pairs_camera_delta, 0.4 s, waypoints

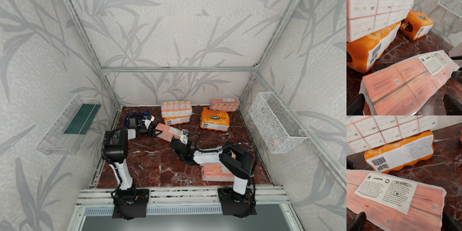R 48 157 901, -7 -45 89, 97 18 17, 92. L -108 99 948, 91 -6 42, 41 34 -84, 93. Camera 901, -1 -64 -77

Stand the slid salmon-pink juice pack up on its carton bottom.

R: position x=-22 y=+0 z=-18 rotation rx=+0.3 ry=-10.0 rz=-2.9 grip=-1 | L: position x=+39 y=+5 z=-20 rotation rx=+0.7 ry=+5.9 rz=+1.7
